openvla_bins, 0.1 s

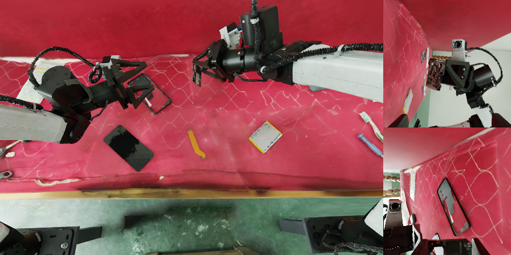R 27 -178 541, -77 -12 63, 57 32 76, 42. L -120 -132 501, 89 -41 18, -4 -47 -88, 79. Camera 554, 1 -41 -91

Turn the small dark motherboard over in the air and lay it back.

124 129 128 127 109 140 86 133 128 130 127 128 127 217
